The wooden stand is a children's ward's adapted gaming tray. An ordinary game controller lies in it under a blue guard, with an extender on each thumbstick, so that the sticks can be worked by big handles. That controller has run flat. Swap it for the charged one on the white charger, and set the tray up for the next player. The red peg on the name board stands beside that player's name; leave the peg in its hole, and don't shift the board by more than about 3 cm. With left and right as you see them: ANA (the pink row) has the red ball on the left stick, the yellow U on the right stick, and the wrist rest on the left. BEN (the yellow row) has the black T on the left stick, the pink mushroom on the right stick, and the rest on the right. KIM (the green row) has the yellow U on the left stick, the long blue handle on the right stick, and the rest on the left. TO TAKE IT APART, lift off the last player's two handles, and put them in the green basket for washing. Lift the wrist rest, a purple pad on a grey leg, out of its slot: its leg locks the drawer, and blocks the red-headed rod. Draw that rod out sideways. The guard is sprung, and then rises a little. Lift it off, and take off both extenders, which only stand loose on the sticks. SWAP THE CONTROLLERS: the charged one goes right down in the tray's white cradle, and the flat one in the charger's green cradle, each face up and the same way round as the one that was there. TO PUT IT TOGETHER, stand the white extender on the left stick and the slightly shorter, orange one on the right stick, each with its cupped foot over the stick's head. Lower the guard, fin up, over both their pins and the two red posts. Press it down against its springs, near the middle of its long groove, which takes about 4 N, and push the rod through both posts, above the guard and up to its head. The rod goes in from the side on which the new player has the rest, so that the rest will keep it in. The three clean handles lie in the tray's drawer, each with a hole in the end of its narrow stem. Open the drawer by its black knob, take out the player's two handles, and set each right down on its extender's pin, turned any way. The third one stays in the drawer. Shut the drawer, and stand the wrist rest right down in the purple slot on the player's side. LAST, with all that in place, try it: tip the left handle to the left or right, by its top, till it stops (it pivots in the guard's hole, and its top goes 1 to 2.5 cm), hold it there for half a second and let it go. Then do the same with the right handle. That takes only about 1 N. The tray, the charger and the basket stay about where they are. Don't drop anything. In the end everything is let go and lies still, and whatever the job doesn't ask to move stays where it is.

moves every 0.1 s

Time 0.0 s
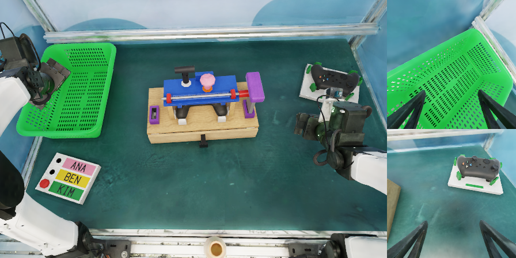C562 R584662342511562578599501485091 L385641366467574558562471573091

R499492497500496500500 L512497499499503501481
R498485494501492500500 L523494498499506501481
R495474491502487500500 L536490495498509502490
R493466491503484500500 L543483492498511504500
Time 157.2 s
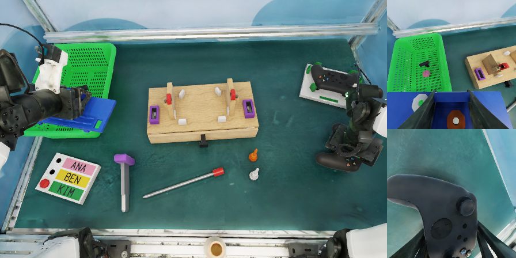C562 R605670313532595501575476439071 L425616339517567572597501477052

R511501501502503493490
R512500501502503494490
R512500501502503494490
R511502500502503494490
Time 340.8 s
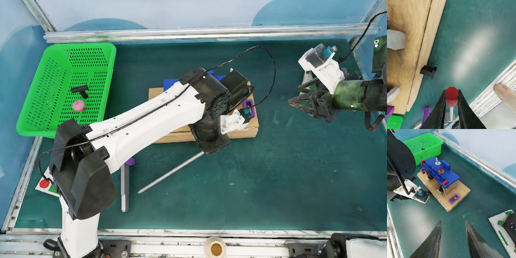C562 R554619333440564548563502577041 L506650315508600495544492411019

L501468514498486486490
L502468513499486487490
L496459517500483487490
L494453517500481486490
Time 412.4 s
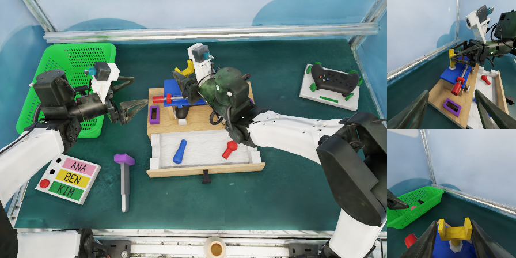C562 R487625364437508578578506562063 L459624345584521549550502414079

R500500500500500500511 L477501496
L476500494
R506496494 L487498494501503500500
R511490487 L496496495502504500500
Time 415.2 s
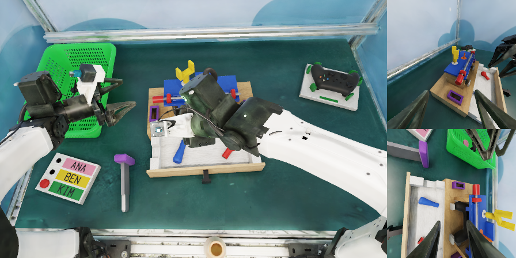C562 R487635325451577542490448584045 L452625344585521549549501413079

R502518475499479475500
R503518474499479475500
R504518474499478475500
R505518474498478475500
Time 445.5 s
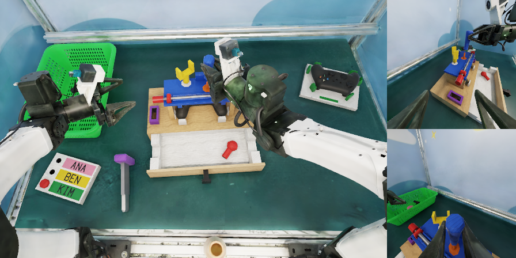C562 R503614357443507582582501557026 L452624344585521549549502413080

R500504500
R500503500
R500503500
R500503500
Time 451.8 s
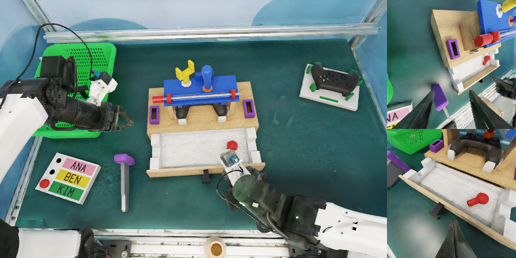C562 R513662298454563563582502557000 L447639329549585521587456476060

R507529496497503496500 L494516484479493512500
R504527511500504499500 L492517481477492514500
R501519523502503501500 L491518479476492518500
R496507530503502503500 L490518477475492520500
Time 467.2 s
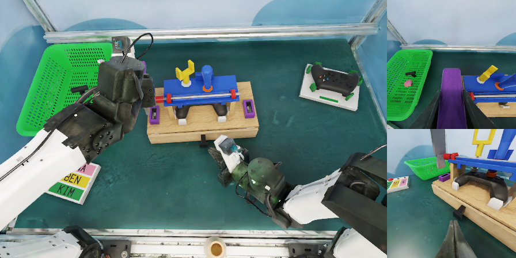C562 R504658316432526568571501571000 L461612346497547588600504501036

L503492503503500498500
L503492503503500498500
L503492503503500498500
L503492503503500498500
L503492503503500498500
L503492503503500498500
L503492503503500498500
L502493503503500498500
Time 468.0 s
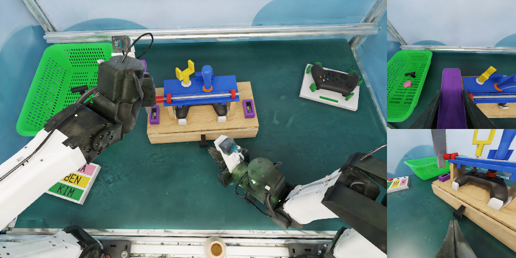C562 R504658316432526568571501571000 L462611346497546589600503501036

L502494502
L501495502
L501496501
L501497501
L501497501
L501497501
L500497501
L501497501
L500497501
L500498501
L501502501
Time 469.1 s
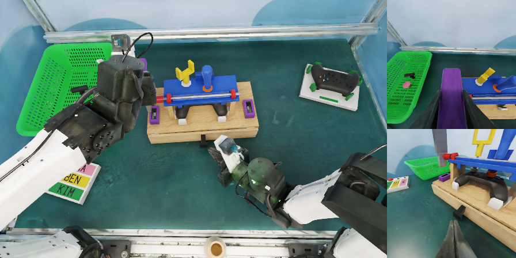C562 R504658316432526568571501571000 L462610346498545589600502501036

L502506502
L502510502499500500500
L502515501
L501516500
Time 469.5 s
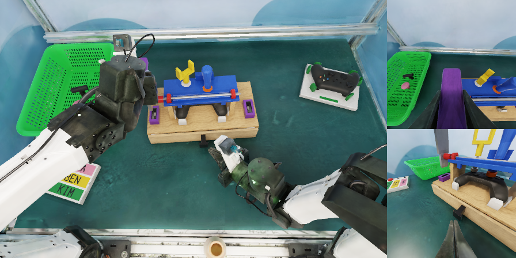C562 R504658316432526568571501571000 L463611347498544590600502501036

L501516499
L501515500
L501515500
L500512500
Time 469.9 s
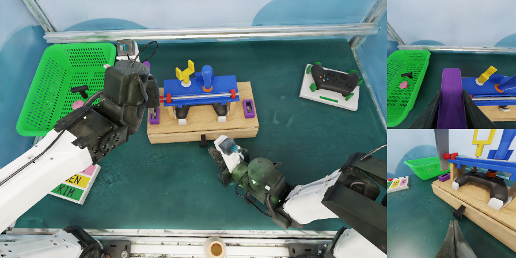C562 R504658316432526568571501571000 L463614347498545589600503501036

L500509499
L500506499
L499506499
L499506499
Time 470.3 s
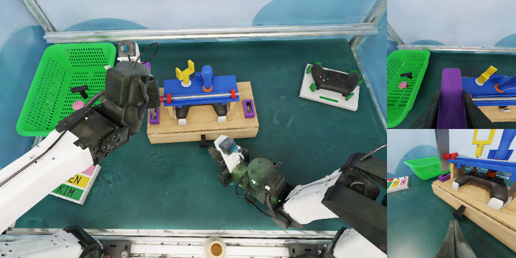C562 R504658316432526568571501571000 L464615347498545590600502501036

L499507499
L499507499
L499507498
L499507499
L499507499
L499507498
L499507498
L499507499
L498507499
L499507499
L499507498
L499507498
L499507499
L499507499
L499507498
L499507498
L498507499
L498507499
L499507498
L499507498
L498507498
L498507498
L498507498
L498507499
L499507499
L499506499
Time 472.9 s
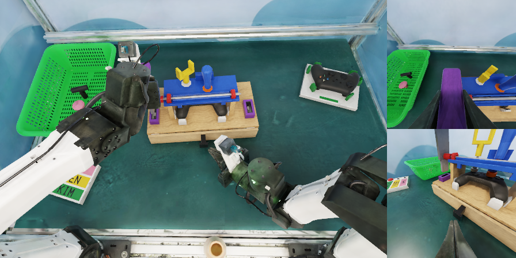C562 R504658316432526568571501571000 L463615347498545589600503501036

L499504499
L499504499
L499504499
L499505499
L499504499
L499504499
L499503499
L499503499
L497507499499499500508
L495510499
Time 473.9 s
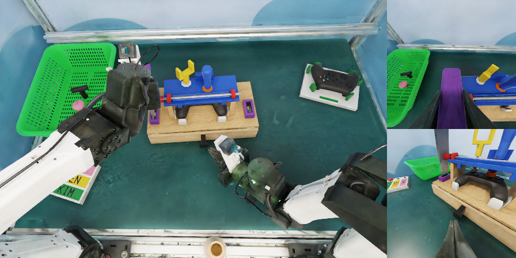C562 R504658316432526568571501571000 L463617347498545589600503501036

L496512500
L498511500
L500511500
L502512500
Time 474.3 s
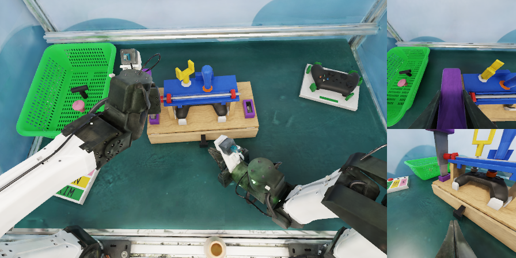C562 R504658316432526568571501571000 L463620347497546589600503501036

L501515500
L500518499
L500520499
L500519499
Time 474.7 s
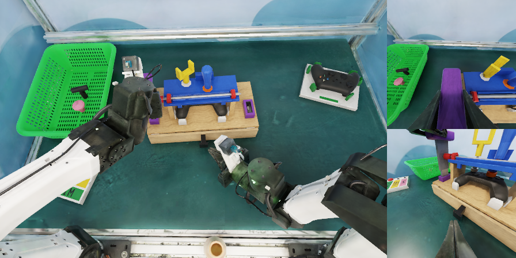C562 R504658316432526568571501571000 L463625346497545589600502502036

L500516500
L500511500
L500510500
L500510500
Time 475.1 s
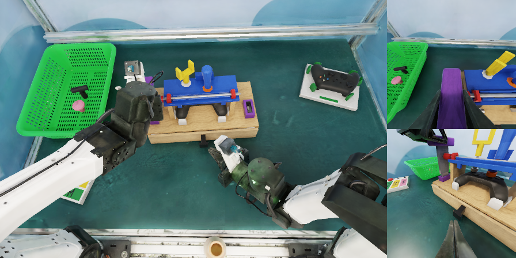C562 R504658316432526568571501571000 L463628346497545589600502502036

L499511500
L500512500
L500509500
L500506500
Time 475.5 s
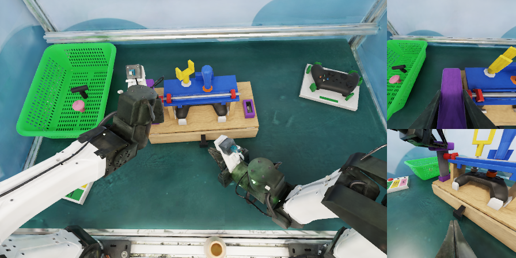C562 R504658316432526568571501571000 L463631346497545589600502502036

L500503500
L500503499
L500503499
L499503499
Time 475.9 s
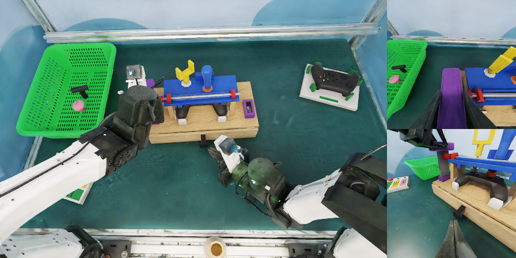C562 R504658316432526568571501571000 L463631346497545589600502502036

L500502499
L500503499
L499503499
L500503499
L500503499
L499503499
L499503499
L500503499
L500503499
L499503499
L500503499
L500503499
L500503499
L500502499
L499503499
L499503499
L499502499
L500502499
L500503499
L500502499
R496489498498502498500 L499502499499501501524
R492477495496505497500 L499502499499501501524
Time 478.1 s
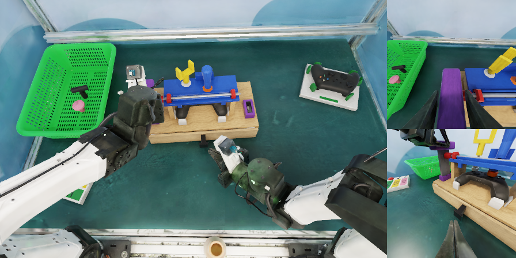C562 R503657315431527568570501571000 L463631347497545589600502502052

R488464499494509496500 L499503499499501501514
R489462508491512494500 L499504499
R494473513487515490500 L499504498
R502497510487513488500 L499505498
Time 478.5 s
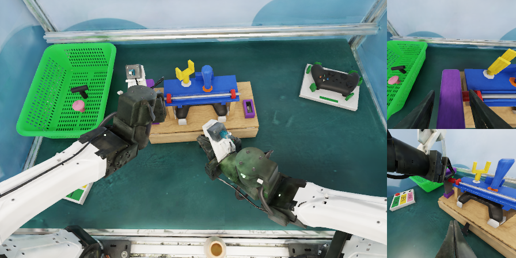C562 R496638317435526571575505566000 L463630347497544590600501502059

R505503514487512487500 L499501493
R505500520487513487500 L499496488
R500484529489514489500 L500492484
R500483525492512492500 L498493484497500501500
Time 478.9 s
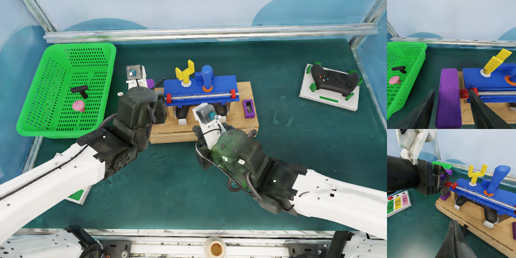C562 R494631321443536574580505559000 L464628345498543590600501501059

R503493528490512490500 L496490483497500501500
R506502531488513488500 L496489481496499501500
R503495538488514489500 L497484478497500501500
R504495530491511492500 L498485482
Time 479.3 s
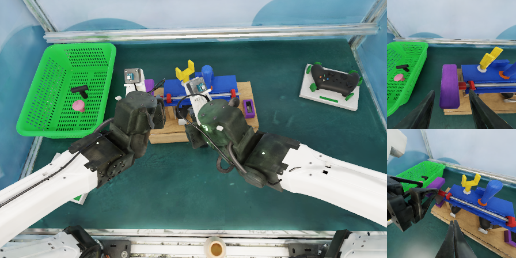C562 R492624331452545576586505551000 L464626340499544590600502500059

R506496531491511492500 L495481481498502501500
R506499534489511491500 L494480479497505501500
R503496542489513490500 L493477474497508501500
R505499532491511492500 L496480478497508501500
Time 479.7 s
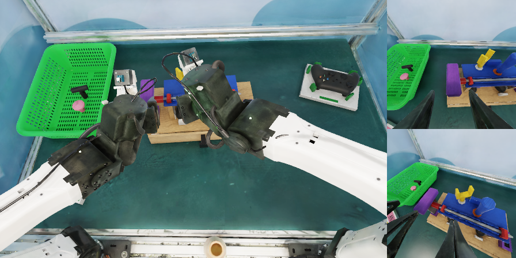C562 R490619341461552576590505543000 L462619334501543590600501498059

R507502530490510491500 L497487479496513502500
R508504530490510491500 L497495481494515503500
R505501535491511492500 L496497480494517503500
R508504530491510492500 L495501482494515504500
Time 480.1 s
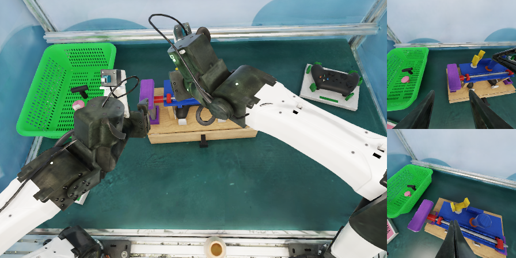C562 R489615351468558575593505536000 L459614330510542590599500488059

R509513523492508492500 L497506480493517504500
R509519518494506493500 L498510480492518505500
R508523515495505494500 L498511479492518504500
R507520515496504495500 L501509480493517503500
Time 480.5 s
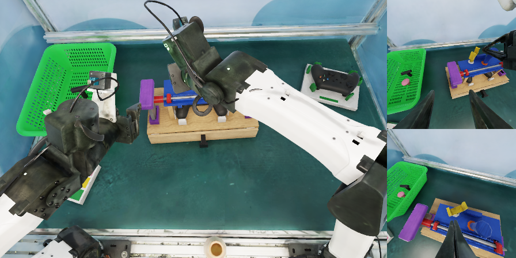C562 R489618355473563573594503533000 L456612326520544588597501477059

R505515515497504496500 L503510482493515503500
R505509513499504497500 L504511483493514503500
R505506510499503498500 L502511484494513503500
R505506508499503498500 L501509484494513502500
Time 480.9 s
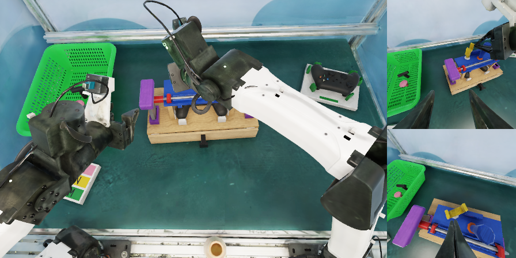C562 R489619357474564572595502532000 L456612324527546585595502468059

R505506508499503498500 L501507485495512502500
R505506508499503498500 L504508487495510501500
R505507507499503498500 L505508489495508501500
R506507507499503498500 L505507491496506501500
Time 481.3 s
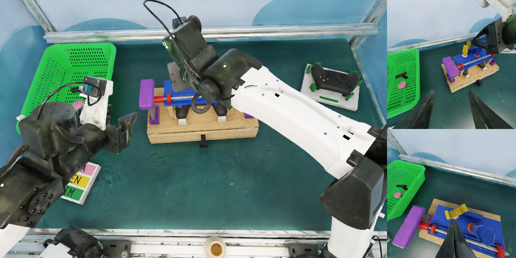C562 R489619357474564573595502532000 L455612322531547582593502463059

R506507506499503498500 L503507492496505501500
R505506506499503498500 L502506493497504500500
R505506505499502498500 L502506493497504500500
R505505505499502498500 L502505493497504500500
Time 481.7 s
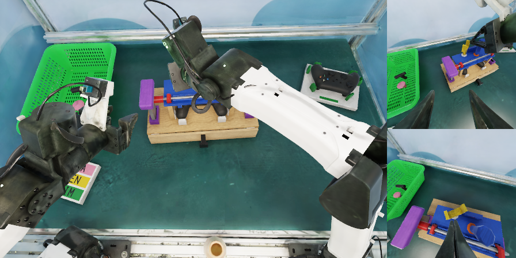C562 R489619357474564572595502532000 L456613322532547582593502462059

R505505505499502498500 L502506494497504500500
R504505505499502498500 L502506494497503501500
R504505505 L502506494497503501500
R504504505 L502506494497503501500
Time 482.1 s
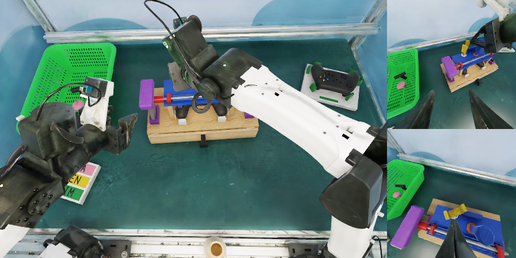C562 R490619357474564572595502532000 L456613322533547582592502462059

R504505505 L500506494497503501500
R504505505 L500506494497503501500
R504505505 L501506494497503500500
R504504505 L502506494497503500500
R504505505 L502506494496503500500
R504505505 L502505494497503500500
R504505505 L502506494497503500500
R504505505 L502505494497503500500
R504505505 L502505494497503500500
R504505505 L502506494497503500500
R504505505 L502505494497503500500
R503504504 L502505494497503500500
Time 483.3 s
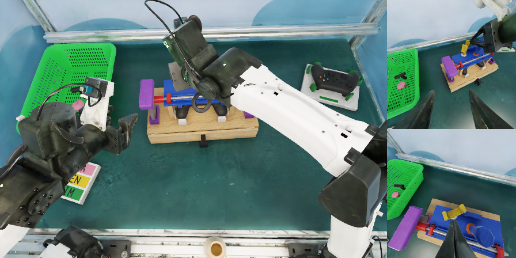C562 R490620358475565572595502531000 L456613322533547582592503462059

R503503503 L502506494497503500500
R502500501 L502505494497503500500
R501499501 L502505494497503500500
R501499501 L502505494497503500500
R500503505 L502505494497503500500
R499509508 L502506494497503500500
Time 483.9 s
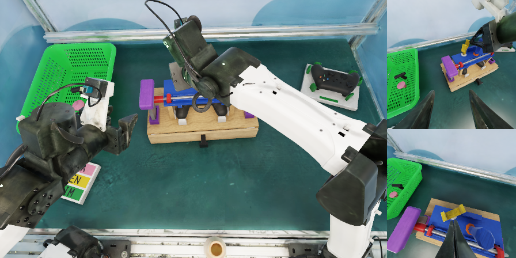C562 R490621358476566572595501530000 L456613321533548582592502462059

R498513512 L501505495497503500500
R497514514 L501504496497502500500
R495513514 L500504497
R493511514502500503500 L501503497
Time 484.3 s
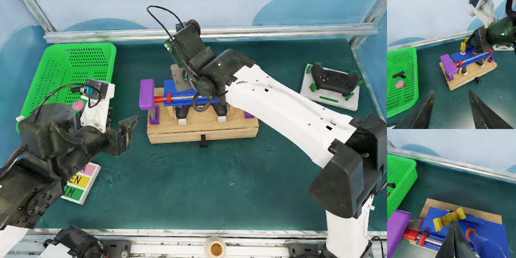C562 R491627362479567571596500529000 L456614321534549580592502461059

R489508510503499503500 L500502498
R485506507502498503500 L500501498
R483503503502498502500
R482502501
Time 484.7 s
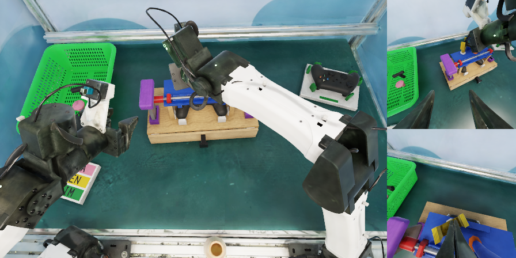C562 R489628365478566572596501528000 L456614321534549580592502461059

R483502499
R483502497
R482502494
R482502494
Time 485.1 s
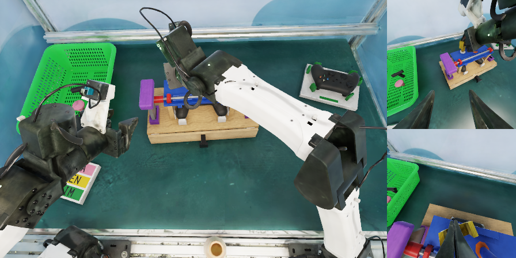C562 R485628366477565573596502529000 L456614320534550580592501460059

R487502494
R489503495 L500498500
R490502495 L500497501
R489502494 L500497501
